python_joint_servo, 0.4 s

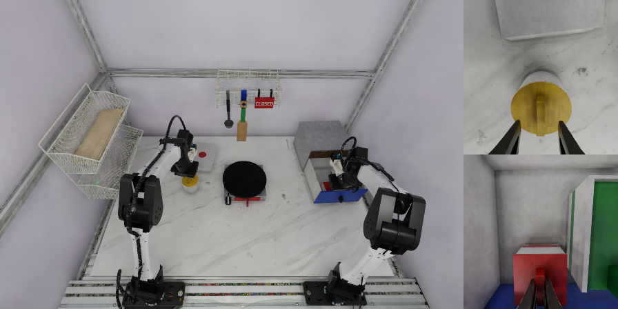R joints -16 102 72 -41 -7 -19, 387 -395 81, 34 2 -94, 6 -100 0, 9. L joints -9 117 98 -61 0 3, 429 231 93, 18 -3 -98, -22 -98 0, 35. Camera -126 54 890, 65 -1 -76, 0 -100 1
right.servo_j([-0.288, 1.782, 1.255, -0.718, -0.115, -0.323])
right.gripper.move(0.009)
left.servo_j([-0.163, 2.038, 1.713, -1.065, 0.005, 0.047])
left.gripper.move(0.035)

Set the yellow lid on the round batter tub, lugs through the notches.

right.gripper.move(0.002)
left.servo_j([-0.111, 1.710, 1.306, -0.683, 0.105, 0.139])
left.gripper.move(0.040)
